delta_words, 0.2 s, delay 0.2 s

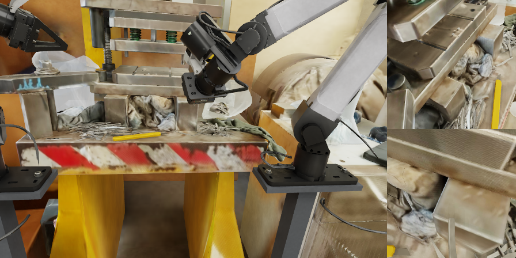R 7 165 629, -34 61 72, 89 -3 45, 6. L -289 41 560, 67 38 64, 63 16 -76, 28. Camera 274, 2 37 93, 100 -6 0

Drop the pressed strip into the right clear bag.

R right 68 up 40 away 15 tipnear 2 cw 2 tipleft 1 close 6 L right 0 open 1
